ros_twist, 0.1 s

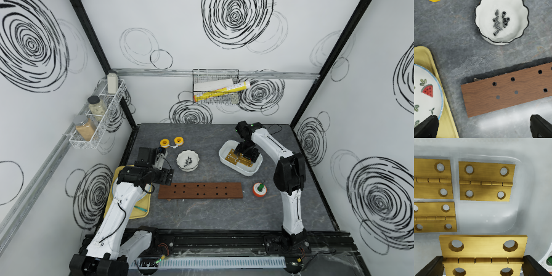R 398 -157 98, 2 -5 -100, -53 -85 3, 76. L 249 262 200, 49 -12 -86, -22 -98 1, 89. Camera -122 74 900, 64 -2 -77, 0 -100 2

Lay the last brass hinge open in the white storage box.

right_twist: {linear: {x: -0.003, y: 0.001, z: -0.003}, angular: {x: 0.00, y: 0.00, z: 0.00}}
right_gripper: {position: 0.071}
left_twist: {linear: {x: 0.000, y: 0.000, z: 0.000}, angular: {x: 0.00, y: 0.00, z: 0.00}}
left_gripper: {position: 0.090}
